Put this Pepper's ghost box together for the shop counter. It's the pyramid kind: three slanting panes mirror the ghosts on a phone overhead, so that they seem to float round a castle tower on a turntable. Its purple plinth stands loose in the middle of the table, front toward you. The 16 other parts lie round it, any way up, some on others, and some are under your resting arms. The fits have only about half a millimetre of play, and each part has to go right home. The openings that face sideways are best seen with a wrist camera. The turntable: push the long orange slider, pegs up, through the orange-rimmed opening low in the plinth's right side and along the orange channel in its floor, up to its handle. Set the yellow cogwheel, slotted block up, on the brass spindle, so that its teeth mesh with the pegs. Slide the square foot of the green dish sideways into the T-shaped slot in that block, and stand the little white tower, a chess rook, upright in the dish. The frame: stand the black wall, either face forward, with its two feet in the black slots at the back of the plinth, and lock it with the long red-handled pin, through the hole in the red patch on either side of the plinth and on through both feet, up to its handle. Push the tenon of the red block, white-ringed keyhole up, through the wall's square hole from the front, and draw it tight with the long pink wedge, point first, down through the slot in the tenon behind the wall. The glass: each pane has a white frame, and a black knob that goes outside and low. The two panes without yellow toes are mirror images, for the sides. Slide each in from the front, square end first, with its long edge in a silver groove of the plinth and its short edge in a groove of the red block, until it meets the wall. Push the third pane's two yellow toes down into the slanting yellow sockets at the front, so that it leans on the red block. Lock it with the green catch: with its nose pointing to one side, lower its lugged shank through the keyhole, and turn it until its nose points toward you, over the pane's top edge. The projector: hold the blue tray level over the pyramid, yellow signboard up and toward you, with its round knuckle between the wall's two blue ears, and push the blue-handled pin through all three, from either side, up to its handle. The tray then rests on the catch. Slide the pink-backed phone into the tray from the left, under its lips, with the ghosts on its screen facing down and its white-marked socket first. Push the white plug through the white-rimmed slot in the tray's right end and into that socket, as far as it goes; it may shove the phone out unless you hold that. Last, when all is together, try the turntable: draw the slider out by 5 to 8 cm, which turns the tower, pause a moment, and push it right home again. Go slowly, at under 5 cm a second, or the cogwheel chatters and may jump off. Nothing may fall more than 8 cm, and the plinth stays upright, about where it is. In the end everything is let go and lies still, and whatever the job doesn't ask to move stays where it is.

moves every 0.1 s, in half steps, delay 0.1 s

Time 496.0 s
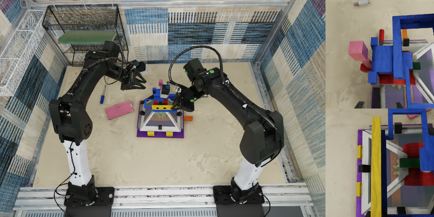C559 R507679359442582500505504600008 L479671385578563504498508400027

R502502506
R502506506
R502504504
R502504504
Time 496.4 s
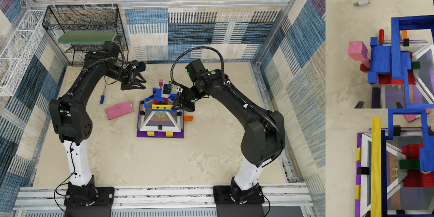C559 R507680360439579500505504600008 L479671385578563504498508400027

R502504504
R502504502
R502504502
R502504502
R502502502
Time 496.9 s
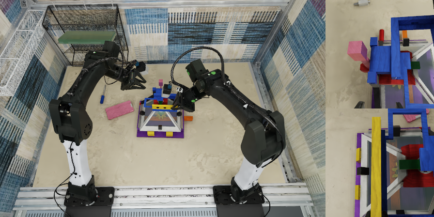C559 R507680360439579500505504600008 L479671385578563504498508400027

R502502504
R502502504
R502502504
hold
R502502504
hold
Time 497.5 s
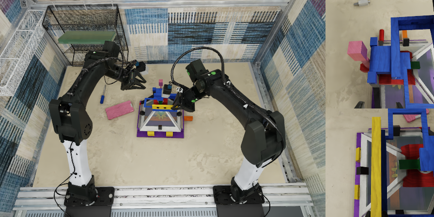C559 R507680360439579501505503600008 L479671385578563504498508400027

hold
hold
R502500504
R502500506
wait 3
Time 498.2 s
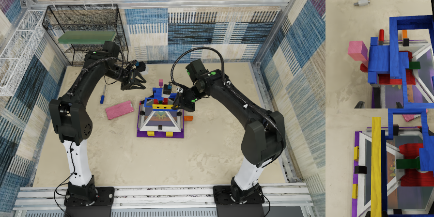C559 R507680361439579501505502600008 L479671385578563504498508400027

hold
hold
hold
hold
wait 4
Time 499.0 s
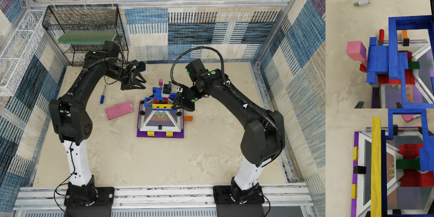C559 R507680361439580501505502600008 L479671385578563504498508400027

L485512507496490504516
L471522516493480509516
L452536524489468513509
L438538529488458519500
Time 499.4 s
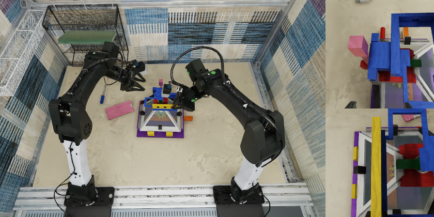C559 R507680361439580501505502600008 L477674386577564505502505400042

L429532531492452519500
L425524532496450520500
L425520532499448518500
L423520536499446518500
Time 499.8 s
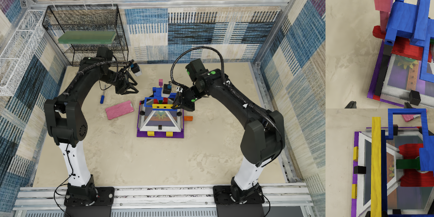C559 R507680361439580501505502600008 L467682389569571514523497403042

L421524534499444518500
L421522532499444516500
L420520528501444516500
L418516528503442514500
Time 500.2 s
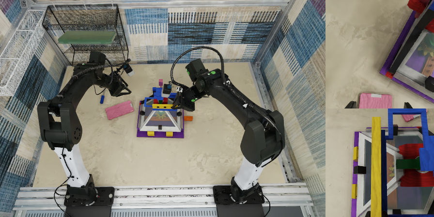C559 R507680361439580501505502600008 L457687392560576525544495411042

L418514526503442512500
L416512523505442512500
L416510521507442511500
L414510517507440511500
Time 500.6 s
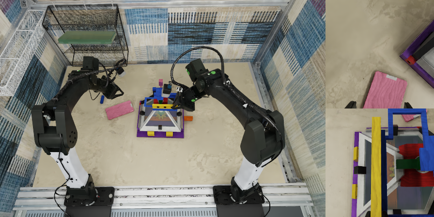C559 R507680361439579501505502600008 L444693393546581537569494428042

L415510515509440509500
L415510515509440509500
L415516513511440509500
L415520511513440509500
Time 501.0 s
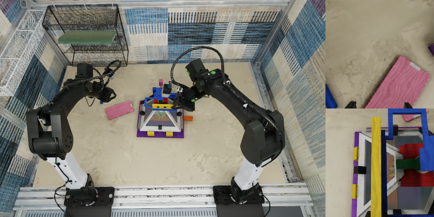C559 R507680361439579501505502600008 L432699392532583546586495448042

L417522506513444507500
L425514506515448507500
L435504511517454507500
L453490516517468507500
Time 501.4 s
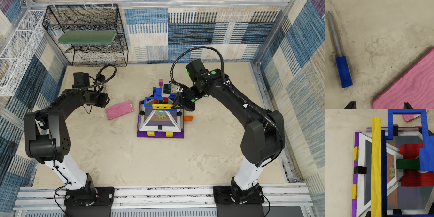C559 R507680361439579501505502600008 L422706390519584551596496471042

L459486515517472507500
L461486511516474505500
L462492503514476505500
L464492503513478507500
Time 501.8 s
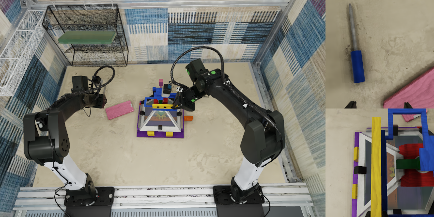C559 R507680361439579501505502600008 L418708390513582555598497482042

L467488505513480507500
L469486506513480507500
L467486505513480507500
L468486503511482507500
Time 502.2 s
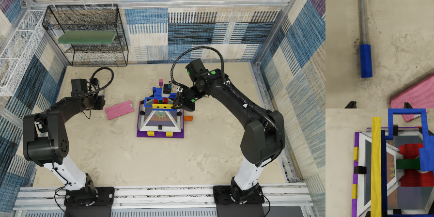C559 R507680361439579501505502600008 L416710389509582557599497488042

L473486506511486507500
L479482508509488507500
L483482509509492507500
L483480507509492507500
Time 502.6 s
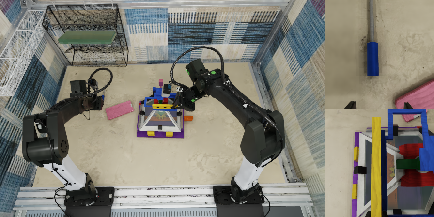C559 R507680361439579501505502600008 L414711388507581558600497493042

L485480507509492507500
L487484507508494507500
L490490505506496504500
L494498502
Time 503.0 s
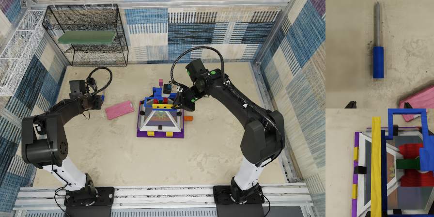C559 R507680361439579501505502600008 L412708389503579561600500495042

hold
hold
hold
hold
